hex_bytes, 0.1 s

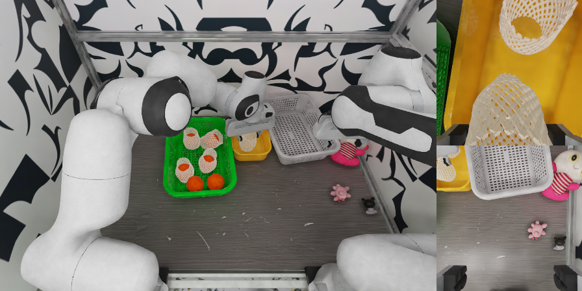R 366 536 431, 1 100 -2, 100 -1 2, 78. L 132 756 642, 3 99 -12, 96 1 27, 63. Camera 858, 0 79 62, 100 -1 0

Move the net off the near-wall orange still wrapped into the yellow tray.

8008008008008008000008058008228008008006A3
